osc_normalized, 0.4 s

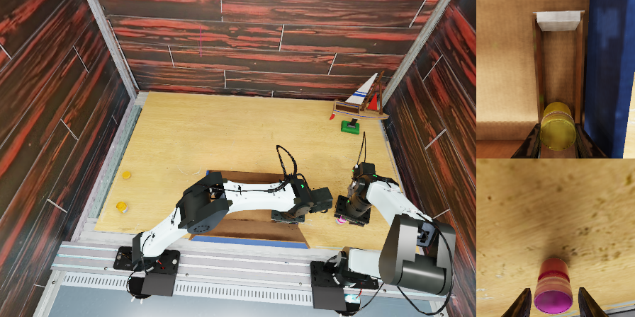R 178 -329 38, 1 0 -100, -30 -96 0, 46. L 177 -123 48, 26 2 -97, -2 -100 -2, 31. Camera -159 16 883, 55 3 -84, 7 -100 1

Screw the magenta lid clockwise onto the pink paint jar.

[0.012, -0.009, -0.065, 0.000, 0.000, 0.000, -0.02, 0.001, -0.003, -0.001, 0.000, 0.000, 0.000, 0.57]
